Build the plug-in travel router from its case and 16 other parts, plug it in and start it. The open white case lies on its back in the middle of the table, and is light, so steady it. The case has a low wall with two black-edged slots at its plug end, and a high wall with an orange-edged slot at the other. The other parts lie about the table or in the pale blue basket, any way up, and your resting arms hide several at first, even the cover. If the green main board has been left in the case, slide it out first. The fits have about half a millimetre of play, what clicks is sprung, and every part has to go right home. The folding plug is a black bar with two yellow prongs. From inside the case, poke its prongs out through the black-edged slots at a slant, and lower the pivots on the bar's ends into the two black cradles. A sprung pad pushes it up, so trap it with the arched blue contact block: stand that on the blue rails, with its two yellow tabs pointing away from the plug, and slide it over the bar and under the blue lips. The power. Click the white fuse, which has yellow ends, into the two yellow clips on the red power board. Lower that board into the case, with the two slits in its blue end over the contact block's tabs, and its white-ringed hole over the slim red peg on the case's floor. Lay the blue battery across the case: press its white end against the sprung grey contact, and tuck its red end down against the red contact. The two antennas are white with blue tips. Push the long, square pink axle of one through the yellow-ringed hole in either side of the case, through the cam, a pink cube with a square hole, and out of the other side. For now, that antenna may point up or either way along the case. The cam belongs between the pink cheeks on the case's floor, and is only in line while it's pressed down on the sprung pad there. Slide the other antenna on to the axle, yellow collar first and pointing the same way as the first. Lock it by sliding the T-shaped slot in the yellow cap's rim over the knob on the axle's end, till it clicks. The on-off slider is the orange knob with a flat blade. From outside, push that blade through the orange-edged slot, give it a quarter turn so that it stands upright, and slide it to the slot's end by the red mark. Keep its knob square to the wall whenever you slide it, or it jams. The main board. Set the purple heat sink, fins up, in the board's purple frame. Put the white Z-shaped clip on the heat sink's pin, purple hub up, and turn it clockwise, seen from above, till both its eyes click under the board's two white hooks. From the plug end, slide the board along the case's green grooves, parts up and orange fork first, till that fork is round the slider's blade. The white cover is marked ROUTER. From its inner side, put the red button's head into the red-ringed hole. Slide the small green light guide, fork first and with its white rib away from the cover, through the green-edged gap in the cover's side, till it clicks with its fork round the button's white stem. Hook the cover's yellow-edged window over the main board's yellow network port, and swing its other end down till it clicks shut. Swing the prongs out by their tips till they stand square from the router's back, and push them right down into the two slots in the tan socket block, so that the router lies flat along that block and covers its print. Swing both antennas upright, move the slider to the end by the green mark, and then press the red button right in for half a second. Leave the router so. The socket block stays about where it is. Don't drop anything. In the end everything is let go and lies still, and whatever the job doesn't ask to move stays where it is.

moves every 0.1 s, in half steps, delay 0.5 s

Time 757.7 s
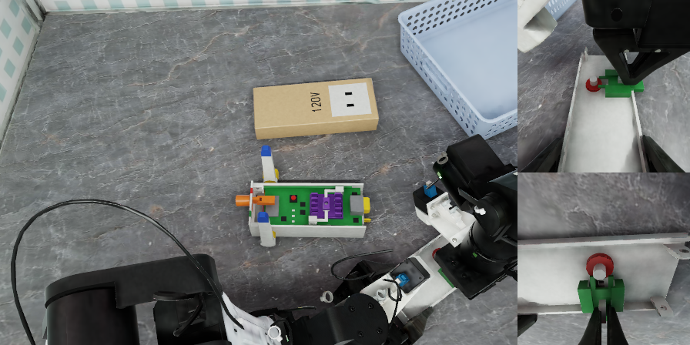C561 R554674297503600497584499554005 L535676293573548549556500417072

R494496506 L518498467496516498490
R496496506 L518498465496518498490
R496496506 L518498465496518498490
R496496504 L518498465496518496490
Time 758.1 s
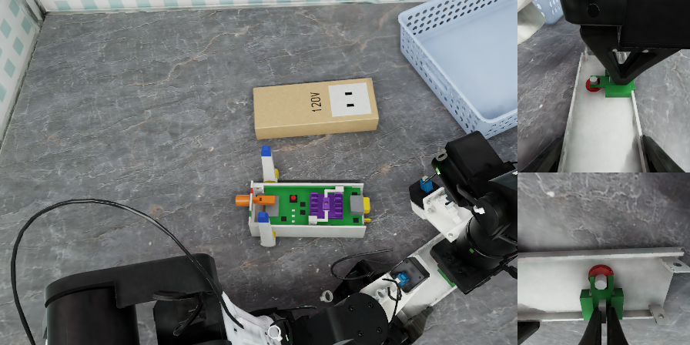C561 R553675300500600501584499555005 L535676294573548549556500417072

R496496504 L518498465496518496490
R496496504 L518498465496518496490
R496496504 L518498465496518498490
R498496502 L518498463496518496490
L520498461496518496490
L520498461494518496490
L520498459494518496490
L520498459494518496490
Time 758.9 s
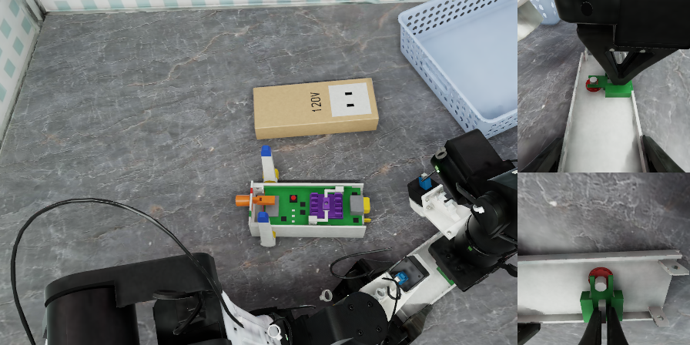C561 R552674301499600502584499555005 L535676294572548550557500418072

L520498459494518496490
L520498459494520496490
L520498459494520496490
L522498459494520496490
